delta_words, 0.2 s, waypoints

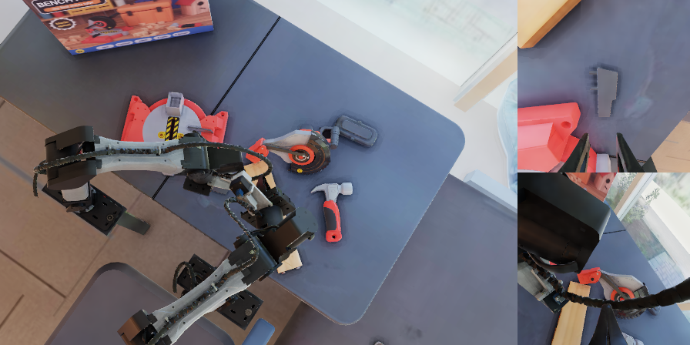R 10 1137 213, -13 49 86, 81 -45 38, 0. L -131 1304 249, 1 100 -1, -29 -1 -96, 28. Camera 1355, 0 98 20, 100 0 0

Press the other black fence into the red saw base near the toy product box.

L left 2 down 10 near 2 tipaway 0
